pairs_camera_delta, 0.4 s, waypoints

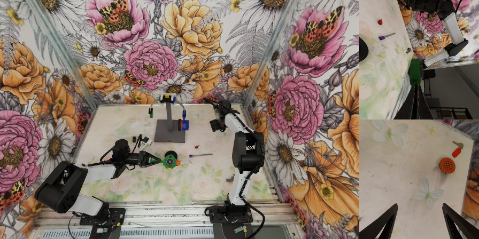R 255 38 1000, 10 23 97, 95 -30 -3, 85. L -108 204 786, 99 10 6, 10 -43 -90, 7. Camera 887, 0 -64 -77

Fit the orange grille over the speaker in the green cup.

R: position x=+91 y=-68 z=+82 rotation rx=+13.6 ry=+12.9 rz=+33.5 grip=+1 | L: position x=+0 y=-1 z=+0 rotation rx=+0.2 ry=-0.2 rz=-0.2 grip=-7
